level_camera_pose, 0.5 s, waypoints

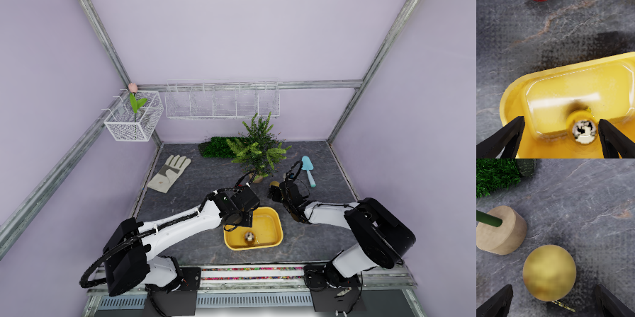R 197 752 416, -15 63 76, 95 30 -7, 80. L 3 688 247, 16 96 25, 98 -13 -13, 74. Camera 791, 0 77 64, 100 0 0
R549688354485563576595530493080 L501672312516596525598487487074

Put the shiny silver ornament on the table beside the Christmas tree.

R551677344485562577595531493080 L507675300509600498599490489074
